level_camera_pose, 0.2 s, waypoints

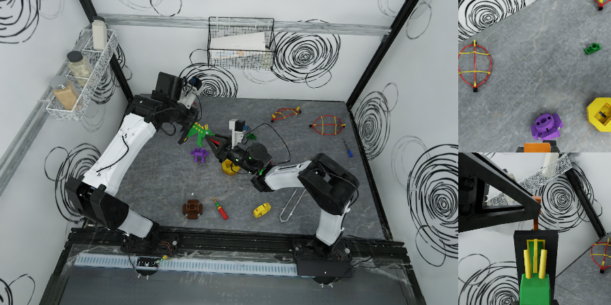R -58 671 505, -83 -18 52, 37 52 77, 18. L -118 613 563, 27 72 64, 85 14 -51, 15. Camera 930, 1 84 55, 100 -1 0
R486668376417482552537552577018 L471653391527572564585514449015

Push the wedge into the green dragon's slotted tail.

R486668376417482552537552577000 L470655390529572564584513448000
